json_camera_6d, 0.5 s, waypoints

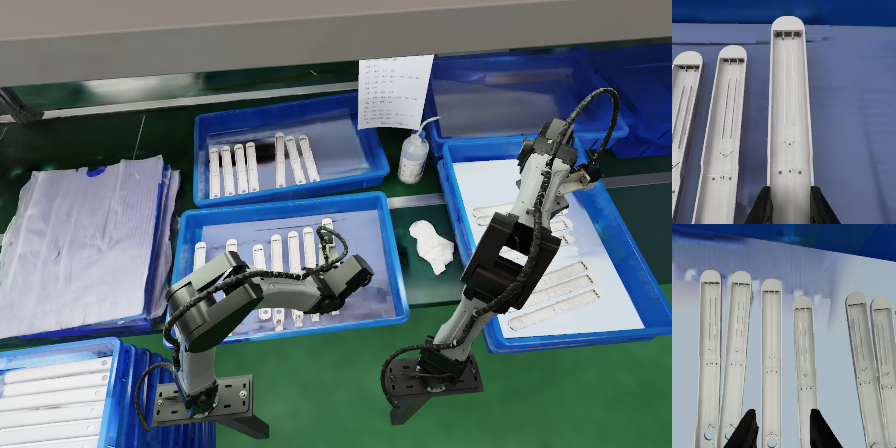R 469 -30 877, 50 39 77, 21 81 -55, 34. L -12 109 993, -2 -24 97, 99 -11 -1, 25. Camera 939, -2 -55 -84
{"right": {"position": [0.469, -0.030, 0.877], "rotation": [0.843, -0.432, -0.320, 0.208, 0.811, -0.548], "gripper": 0.034}, "left": {"position": [-0.012, 0.109, 0.993], "rotation": [-0.114, -0.963, -0.243, 0.993, -0.115, -0.011], "gripper": 0.025}}

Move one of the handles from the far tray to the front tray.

{"right": {"position": [0.468, -0.030, 0.877], "rotation": [0.843, -0.432, -0.320, 0.208, 0.811, -0.548], "gripper": 0.035}, "left": {"position": [-0.022, 0.124, 1.008], "rotation": [-0.074, -0.971, -0.227, 0.994, -0.090, 0.060], "gripper": 0.014}}
